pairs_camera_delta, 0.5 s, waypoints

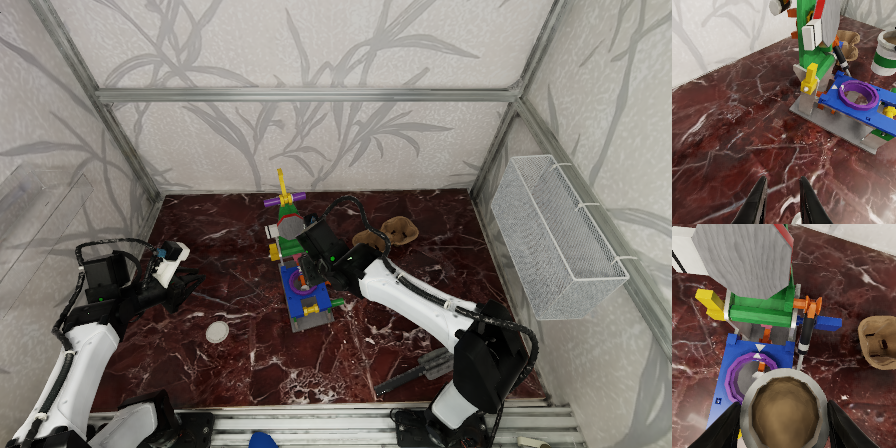R -38 89 822, -24 1 97, 92 -32 23, 63. L -324 121 792, 56 -21 80, 76 50 -41, 24. Camera 892, 0 -63 -78

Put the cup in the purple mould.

R: position x=-41 y=+6 z=+6 rotation rx=+3.8 ry=-1.3 rz=+3.4 grip=-6 | L: position x=+0 y=+0 z=+0 rotation rx=+0.1 ry=+0.2 rz=+0.4 grip=-1
